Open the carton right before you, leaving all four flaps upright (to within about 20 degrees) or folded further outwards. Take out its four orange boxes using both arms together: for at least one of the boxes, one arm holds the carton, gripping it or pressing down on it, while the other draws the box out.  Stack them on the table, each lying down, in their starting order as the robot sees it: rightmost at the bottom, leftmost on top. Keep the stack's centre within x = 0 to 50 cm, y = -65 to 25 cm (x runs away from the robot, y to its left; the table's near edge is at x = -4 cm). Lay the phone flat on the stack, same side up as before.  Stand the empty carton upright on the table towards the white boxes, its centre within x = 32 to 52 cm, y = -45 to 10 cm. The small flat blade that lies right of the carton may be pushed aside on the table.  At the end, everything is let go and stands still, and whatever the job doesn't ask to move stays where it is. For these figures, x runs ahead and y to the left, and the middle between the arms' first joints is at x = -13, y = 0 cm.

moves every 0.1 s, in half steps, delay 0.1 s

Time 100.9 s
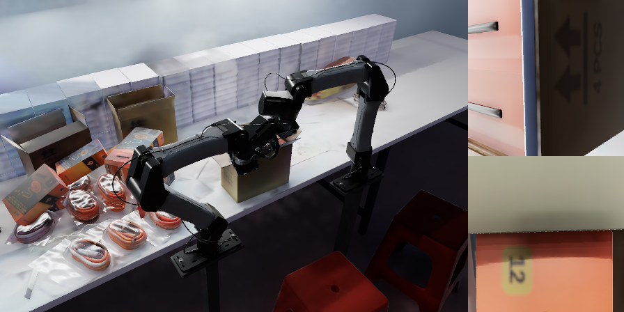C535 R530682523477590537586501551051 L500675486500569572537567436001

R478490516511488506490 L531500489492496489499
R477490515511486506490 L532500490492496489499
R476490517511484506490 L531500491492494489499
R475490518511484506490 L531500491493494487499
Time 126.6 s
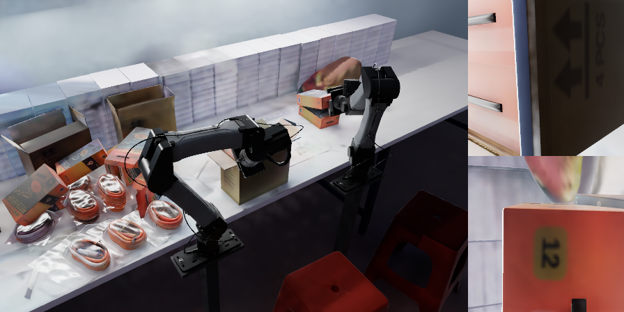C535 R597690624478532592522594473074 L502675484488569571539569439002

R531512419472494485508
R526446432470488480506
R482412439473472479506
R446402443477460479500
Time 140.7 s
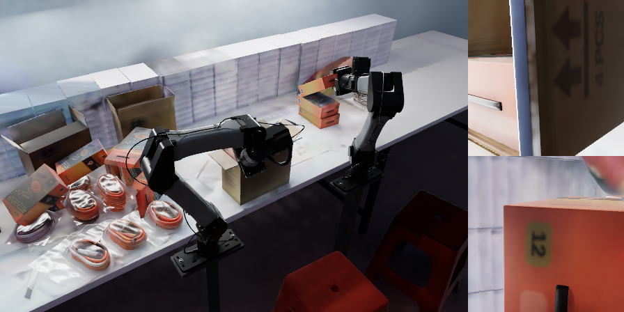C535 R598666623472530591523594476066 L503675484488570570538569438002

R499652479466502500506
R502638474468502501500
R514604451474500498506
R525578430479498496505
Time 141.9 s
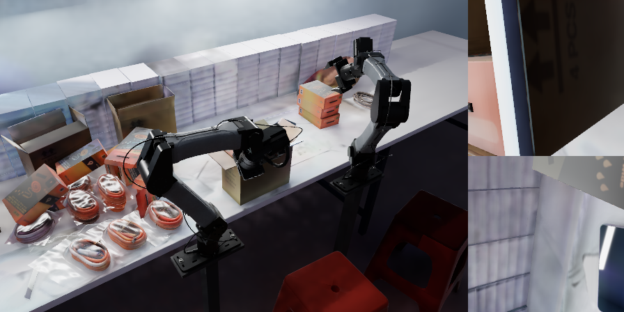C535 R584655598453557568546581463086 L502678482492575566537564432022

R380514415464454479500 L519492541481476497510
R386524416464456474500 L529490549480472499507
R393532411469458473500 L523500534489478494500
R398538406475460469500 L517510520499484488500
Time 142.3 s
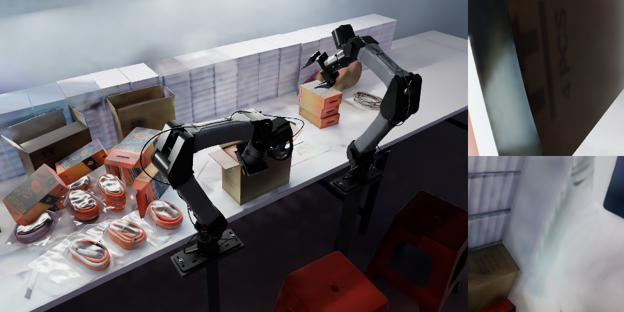C535 R562647581438565544561575475086 L503682486482583552539555426033

R402550398479460467500 L513518505498488486500
R407560393484460462500 L513526496493488487500
R412572387490460459500 L523526499490488488500
R416578384497460458500 L533524501491490486500
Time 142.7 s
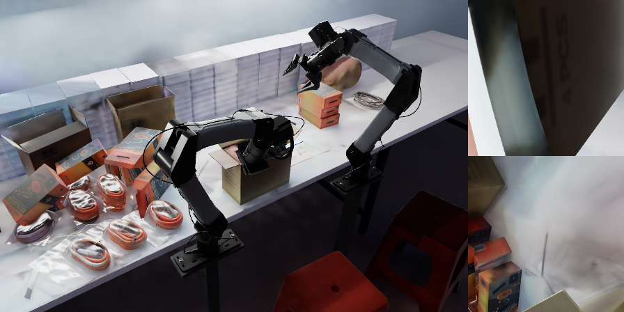C535 R543644560433571521572569495086 L504682486482584552540554426033

R419584379501460458494 L543524509491488486500
R421586378505458455494 L552526513491488486500
R422588376510456455495 L555526520493488487500
R420588375514454455500 L557524520493490487500
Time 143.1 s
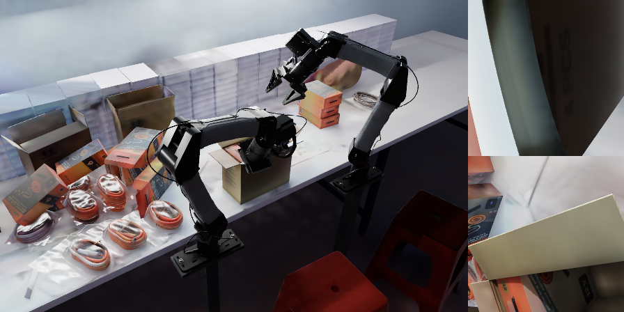C535 R527648535437578502576561522080 L506681488481583552540555427034

R420590375516454456500 L553524519492490485500
R420590375519452458500 L548522516492490485500
R430606401523464456500 L539524507490490484500
R439622421526476455495 L533524501489492486500
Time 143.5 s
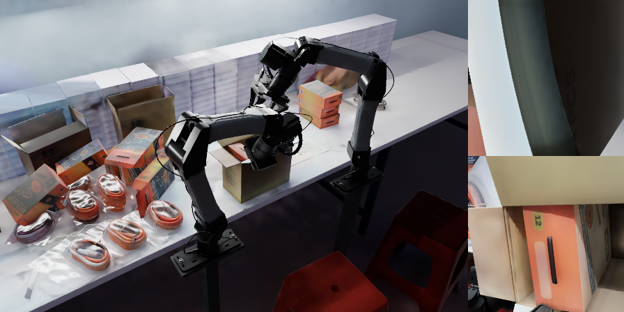C535 R512652512448584489572551547079 L510681492481582554541556428034

R459628456526492455494 L529526497489492486500
R473624479525500457500 L529526497489492486500
R489606499521504464500 L529526497489492486500
R495592504518506469500 L529524497489492486500
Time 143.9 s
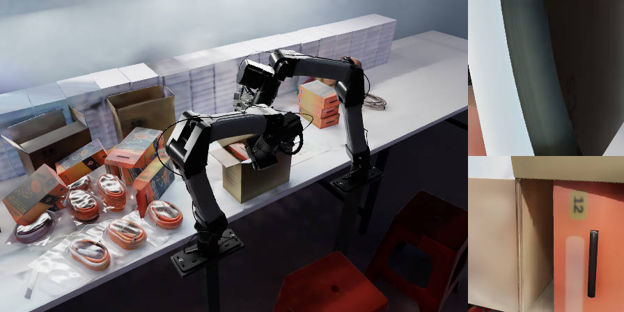C535 R504663502460591491573538557074 L510681492481582554541557428034

R508578506516506473500 L527524496489492486500
R512572506514504473500 L526524498489490486500
R515570506513504475500 L526526498489490486500
R515570506511504474500 L527526496489492486500
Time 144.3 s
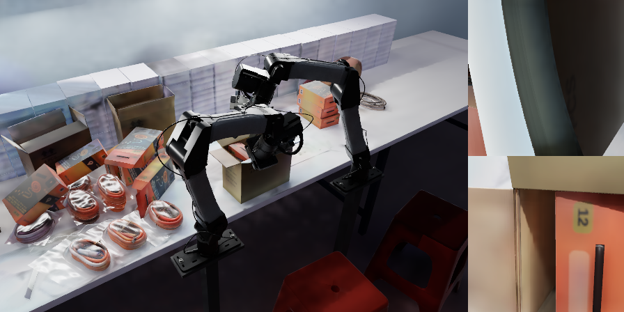C535 R502665502461592493574535558074 L510681492481582554541557428034

R515570506511504474500 L527524496489492486500
R515570506511504474500 L527524496489492486500
R512562504511504479500 L526524498489492486500
R511544506508504484500 L526524498489492486500
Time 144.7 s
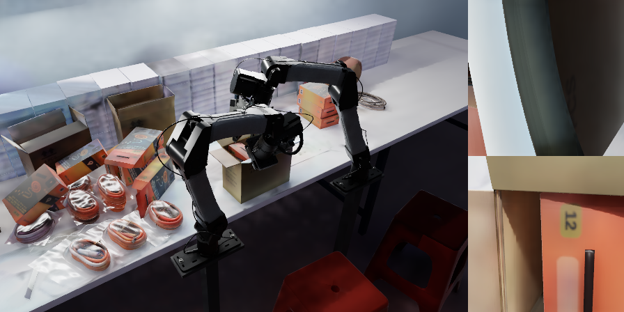C535 R503669502466594496576530558074 L511681492481582554541557428034

R511526506505502491500 L527526496489492486500
R507512504 L527526496489492486500
R504506502 L527526496489492487500
L527526496489492487500
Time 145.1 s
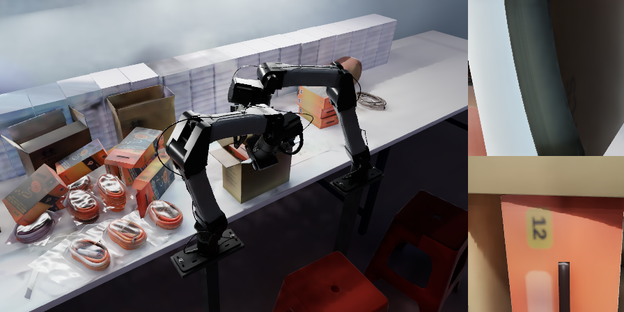C535 R504674503472596499578523558074 L511681492481582554541557428034

R500496500 L527524496489492486500
R500496500 L524526497489492487500
R498494499 L524526497489490487500
R498492499 L525526495489492487500
R498492499 L527524496489492486500
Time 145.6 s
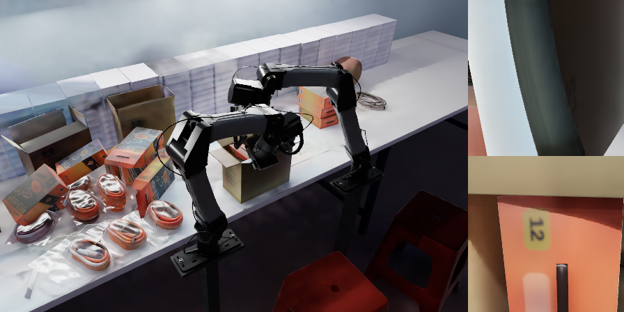C535 R504674503473596499578523558074 L511681492481582554541557428034

R498492499 L525524495489492486500
R500492500 L525526495489492487500
R500494500 L525526495489492487500
R500494500 L525526495489492487500
R500494500 L524526497489490487500
R502494501 L524526497489490486500
R500494500 L525526495489492486500
R500494500 L525526495489492487500
R503508508503500495500 L525530495488490485500
R502522517508500488500 L528532494486488484500
R504538518508500488500 L526528493488490485500
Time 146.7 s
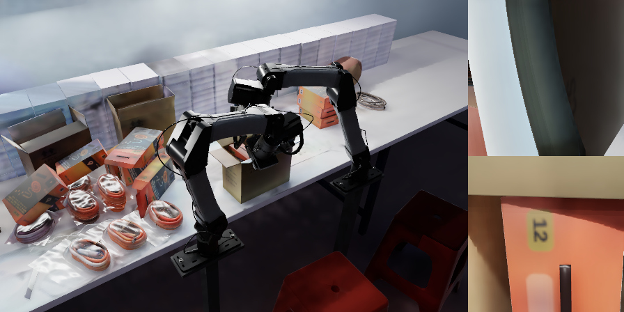C535 R504674503473596499578522558074 L511681492481582554541557428034

R497550514506500492500 L526524493489492487500
R498562512506500492500 L525524495489492487500
R507562513505500491500 L524524497490492488500
R507540513505500494487 L510498498496490487500
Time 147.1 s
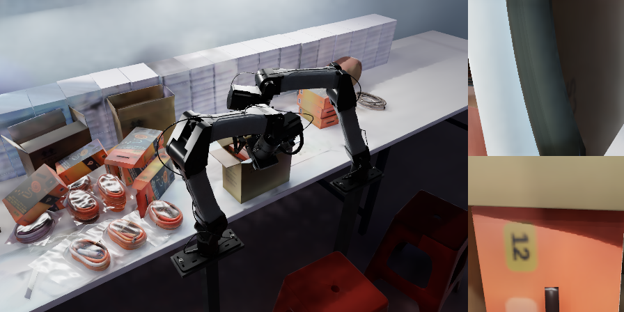C535 R504680503475597501579520558074 L511681492481582554541557428034

R507518513505500496487 L496472500500490487500
R504502513503500499493 L484450501505490487500
R503502513 L490452506507490486500
R504500513503500499489 L483454498511490483500
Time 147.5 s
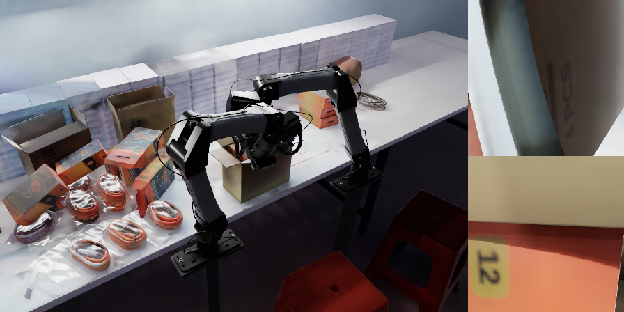C535 R505684503477597501579518558061 L509681491480584550540554426034

R506500514504500497490 L476456494515490485500
R506500514504500497495 L469460491514490487500
R505500512 L468468492514488489500
R505500512 L471474499513488493500
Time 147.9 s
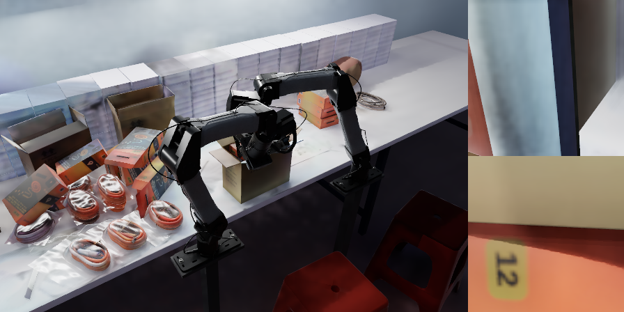C535 R505683504477597501579518559051 L506679486483586548541551424034

R501498507503500499487 L484472510515488492495
R499496502502500501487 L494470520517488493495
R500502500501500498489 L495470522517488493481
R503508499502500496489 L495470522517488493483
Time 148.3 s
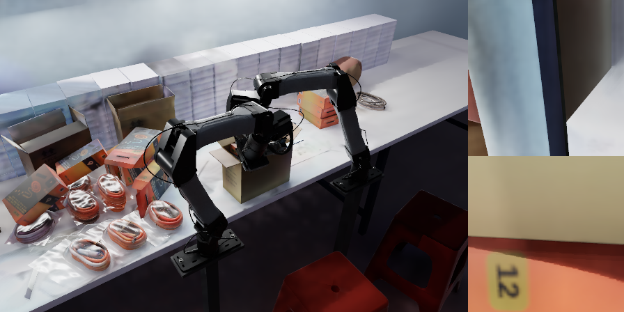C535 R505683505477597502579517559051 L503679485483586548541551424026

R503514499503500495489 L498474517514488491491
R504520500501500494490 L503478513510490489500
R504522500502500492490 L503478513510490489500
R505522498502500492490 L503480511510490489500
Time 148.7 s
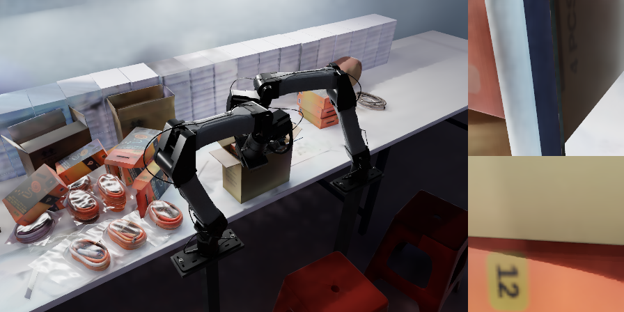C535 R505683505477597502579517559051 L503678486482584550541553426014

R504522500502500492490 L503480511509492491500
R504522500502500492490 L503480511509494491500
R504522500502500492490 L502482510507496495500
R504522500502500492490 L501486507508498497500
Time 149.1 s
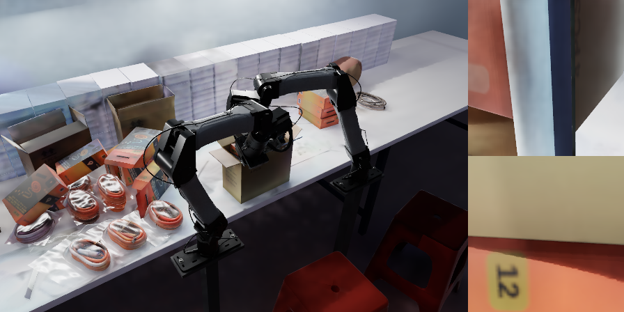C535 R505683505477597502579517559051 L503677486483585551545552428013

R504522500502500492490 L499492506506498501500
R504520500502500492490 L497496505
R503520499501500494490 L497496505
R503520499501500494490 L498496504
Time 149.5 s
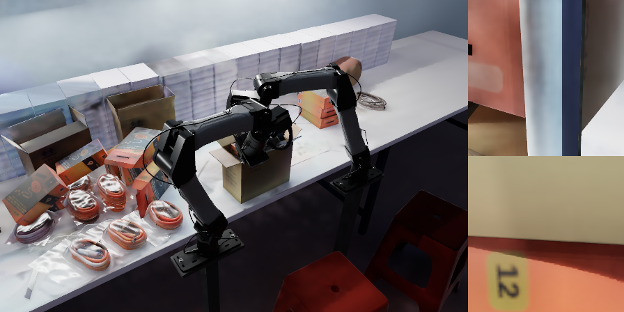C535 R505683505477597502579517559051 L503676487484584552547553429013

R503520499501500494490
R503518499501500494490
R503518499501500494490
R503518499501500494490
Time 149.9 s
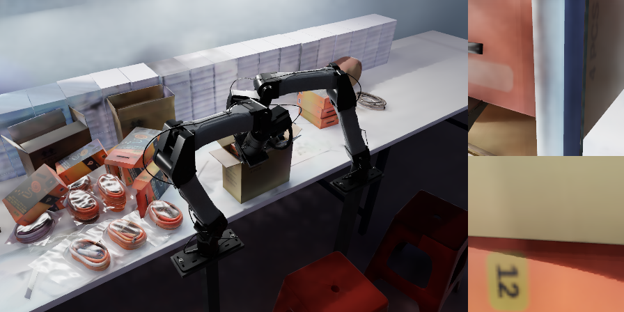C535 R505683505477597502579517559051 L503675487483583553547554430013

R503518499501500494490
R503518499501500494490
R503474504497500505490 L500502500498500499486
R502430505491498518490 L500502500498500499486
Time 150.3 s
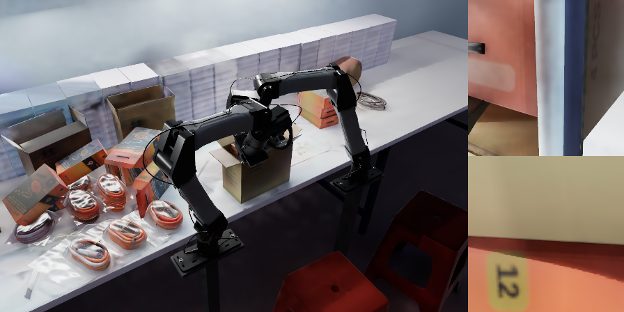C535 R505683505477597502579517559051 L503675487483583553547554430007

R517406515487498520490
R529382522484498526490
R535350527482500536490
R534322522480496548490
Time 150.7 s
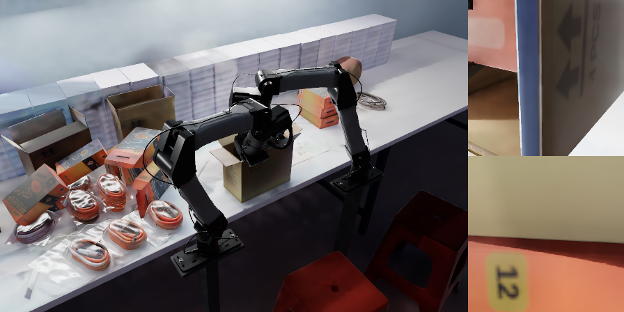C535 R511681509483599501580513558051 L503675488483583554548555431001

R536310518478496552490 L503504495
R536310517480494552490 L503506495
R534312513479494554490 L502504496
R537316510478492556490 L500504496
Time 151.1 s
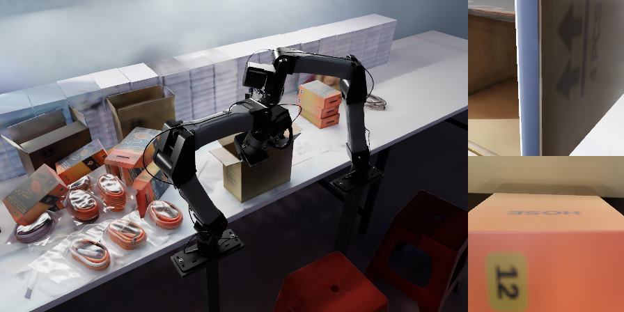C535 R518665515476597495580522556051 L503675488483583554547554431001

R545316512476492560490 L502504496
R550316512474490563490 L501504498
R559324512470490566490
R563336513469490569490
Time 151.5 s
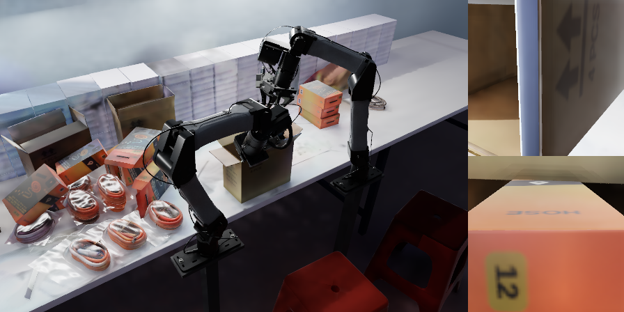C535 R526650521466593486577536552051 L503675488484583553548554430001

R579350509468496576490
R592362505469504581490
R608388504472520580490
R619408501472532580490
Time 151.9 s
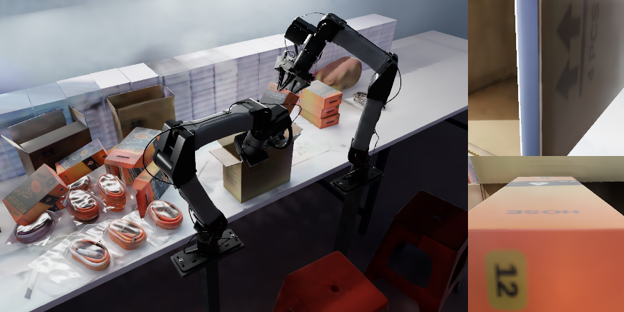C535 R538638530443580480571560538050 L503675487484583553548553430001

R591430525480546569490
R552442552490556558490
R517452581499560549490
R508464599501566541490
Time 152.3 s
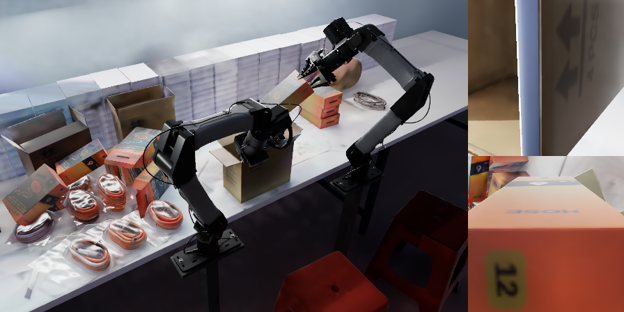C535 R551636544422562502562578511051 L503675487484584553548553430001

R515464602505568539490
R524458602509570539490
R536456600513566536490
R543454599515562532490
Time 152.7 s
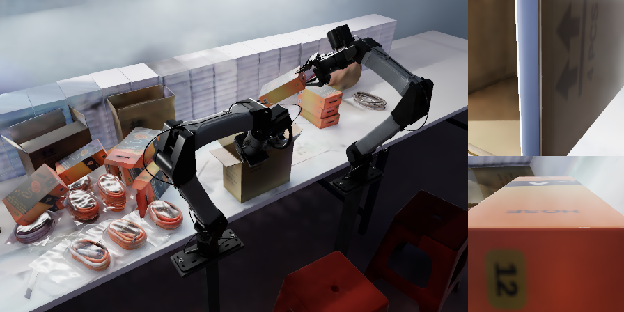C535 R552641566424555534555583487051 L503675487484584552548553430002

R558458597517556529490
R564458598519552528490
R576458593521544524490
R580458589523536521490
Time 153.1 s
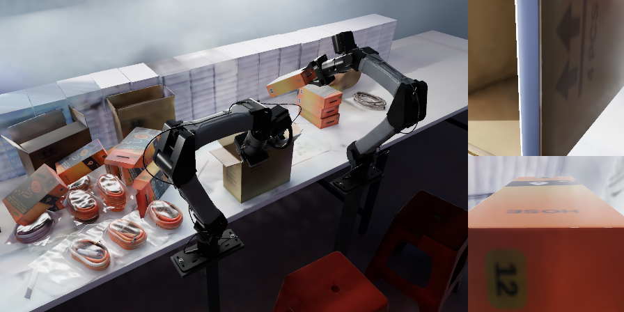C535 R563647587438552559543585470051 L503675487484584552548553430002

R590460587523532516490
R593458586527528514490
R595456585527526514490
R594452587529526513490
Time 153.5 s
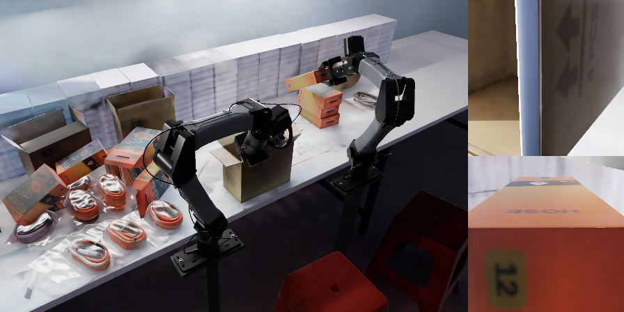C535 R582654605457551575532586459051 L503675487484584552548553430002

R574452574527520509490
R556454561524514506490
R532452539522506505490
R521460529518504505490
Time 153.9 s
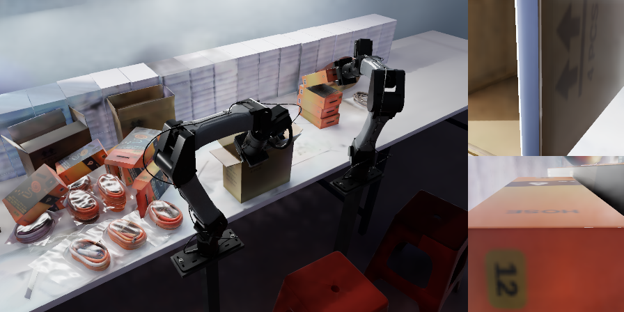C535 R597659619470549582524587456051 L503675487484583553548553430002

R508456515516502504490
R502454510516500504490
R499452506516500504490
R499452506516500504490
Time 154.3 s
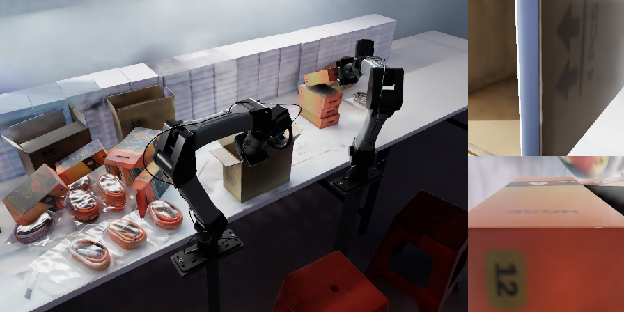C535 R599659621471548583523587457051 L503675488483583553548554430002

R499454506516500504490
R499452506516500504490
R500454504514498503490
R496456503514498503490
R495456502514496503490
R489460499512494502490
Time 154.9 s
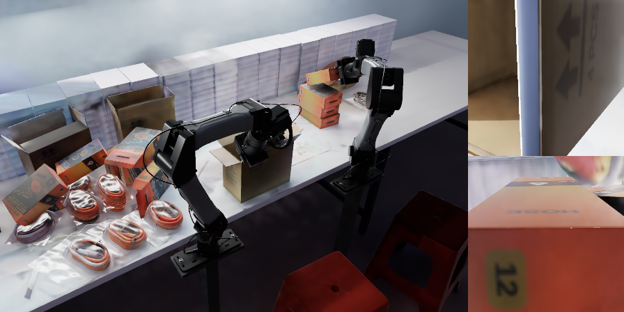C535 R601658622473547584521588457051 L503675488483583553548554430002

R490466497509494500490
R490468497509494500490
R492468498509496500490
R495470497509496500490
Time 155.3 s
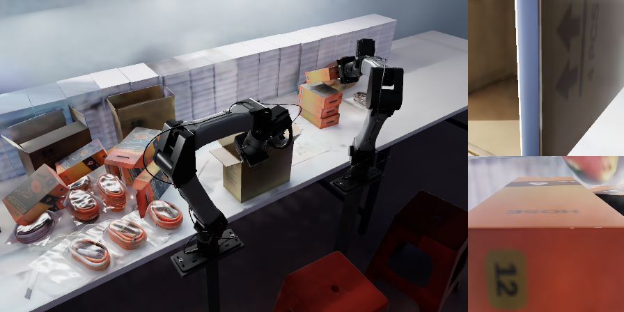C535 R600657622472546584521589459051 L503675488483583553548554430002

R495476497507498499490
R496484498
R498494499
hold
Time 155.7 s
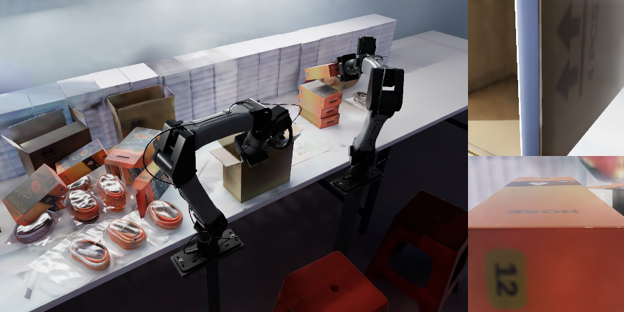C535 R599654621471543585521590462051 L503675488483583553548554430002

hold
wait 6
R489504508504492500490
R474506516511482501490
R478522511506484501490
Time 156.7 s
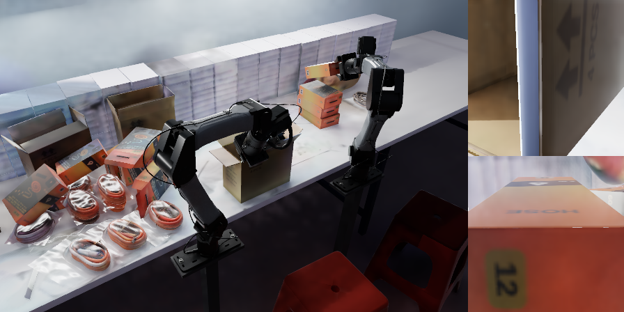C535 R599651622470539587522592466051 L503675488483583553548554430001

R485554503496490503490
R492586498483494502490
R495594497478498502490
R496582498481498502505
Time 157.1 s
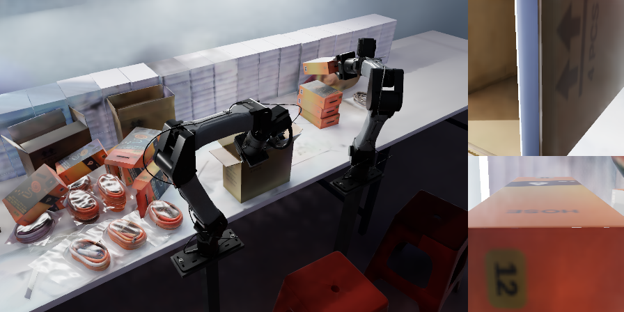C535 R598652623467534588523593472051 L503675488483583553548554430001

R498576499481498502500
R496568500484498501514
R493562501486498502506
R493586501481498502510
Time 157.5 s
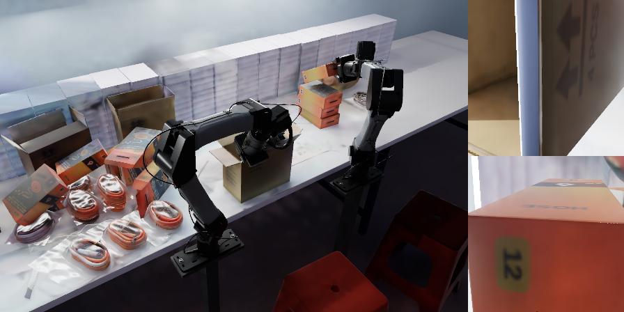C535 R598653624467534588523594473057 L503675488483583553548554430001

R491612500476498503505
R492634498471500503509
R491646495468500501506
R495644493467498503506
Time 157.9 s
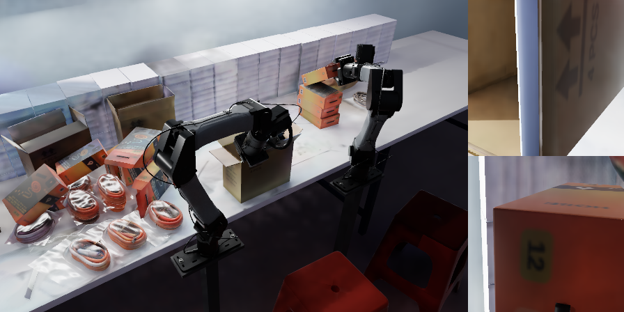C535 R598656624467531589523594476068 L503675488483583553548554430001

R497636489468500501500
R510606467473498500505
R524582445477496497500
R530534434476492490508
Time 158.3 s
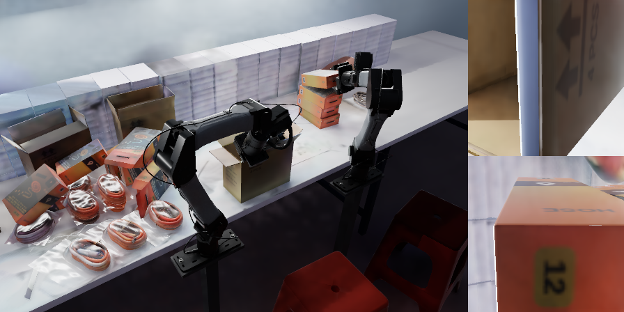C535 R598665622466536587523593471075 L503675488483583553548554430001

R531484435479488484506
R505462464476474467508 L501496498501500498519
R482466491474464455505 L504494497501500498519
R460496516476454442500 L509470482502498496519
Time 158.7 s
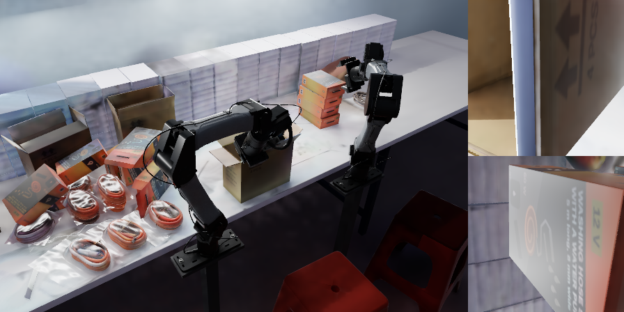C535 R602656613466547581534587464085 L503675487483583552547554430012

R450528531478452434500 L517444471503500495507
R450544535478452430500 L524422476510490485508
R453546534479454428500 L527412487517480475505
R451548533476466433500 L510426507521456468505
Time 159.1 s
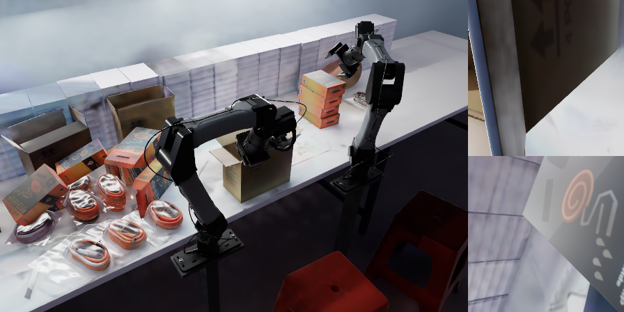C535 R592648615461561569566571475086 L503670481480585549544553427029

R446554531472478436500 L498440526527438460500
R434572520466504449500 L486450536529426457505
R426586513463526458500 L478454538530422455500
R409606498457552469505 L476460537530420455505
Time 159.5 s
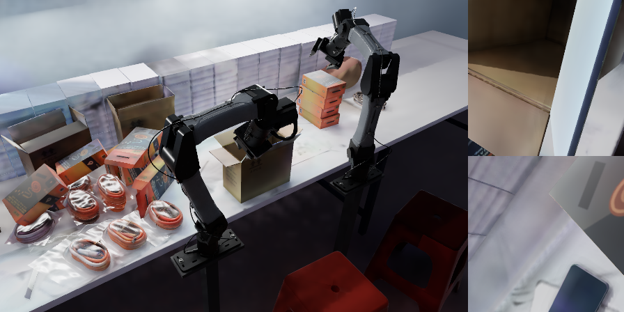C535 R578647618469573561585550484086 L502664483478584550567550446035

R399616491457570473505 L476466537532420456500
R393624485457576473500 L475478539532420456500
R393624485460578473500 L475488539532418456500
R412632488464566470500 L475502539532418456506
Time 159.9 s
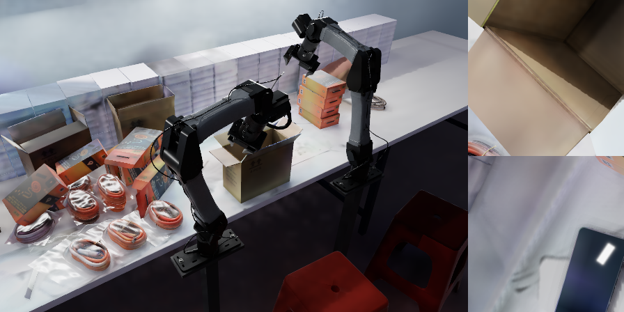C535 R555655614487585551584536460091 L498663487473583550590540481038

R426640491467556467500 L473516535528420458506
R465664493466540462500 L470526532526420459506
R491682495464526461500 L471528530527420457500
R516672495465516459500 L476522524525430461500
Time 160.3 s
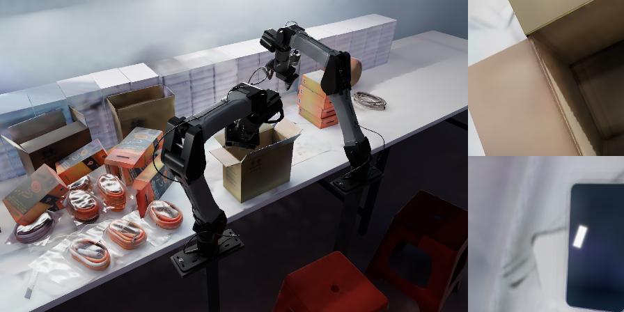C535 R540671613504592539576522439091 L493668493469582548595523523046

R526656493468508461500 L481516519522438466500
R529630492473506466500 L487508516519452472500
R529612488476504467500 L491504513516464477500
R529594483479504471500 L495498509511476483500
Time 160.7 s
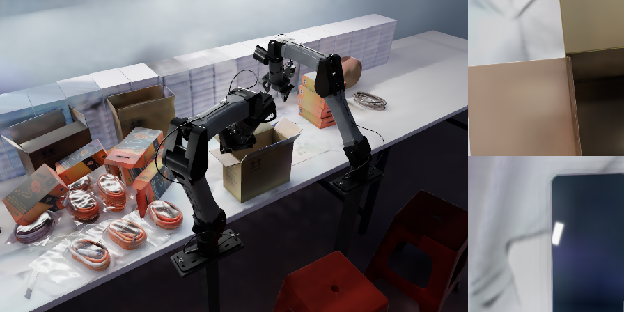C535 R539683614511594531576512436091 L490672496466582546586508550047

R531586484479504471500 L499492506508484488500
R532582483481504472500 L501488507509490491500
R531580484481504472500 L501488507508492493500
R532578483481504472500 L501488507508494493500
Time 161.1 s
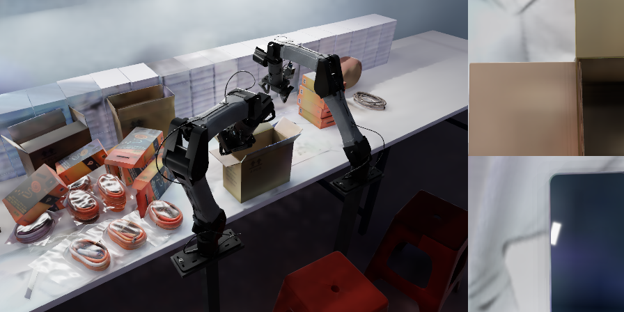C535 R538685614512594531576511436091 L490673496466583545583505555047

R531578484481504472500 L501488507508494493500
R526568484483504476500 L501488507507496495500
R518544491490504484500 L500488504505498496500
R511516497497502492500 L500490504505498496500
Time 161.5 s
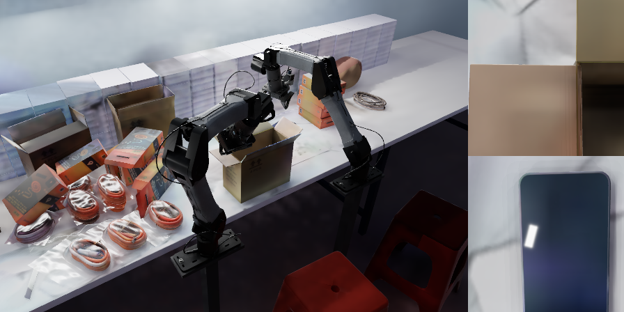C535 R541693612521595524575500434091 L489673496466583545582503557047

R507500499 L503490504
R503498499 L503490504
L503492504
R498494499 L502494501
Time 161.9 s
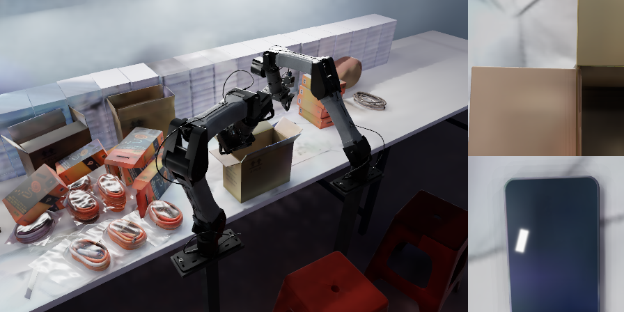C535 R542695612524594523575497434091 L489672497466582546582502557047

R498494499 L502496501
R500494500
R500496500
R498496499
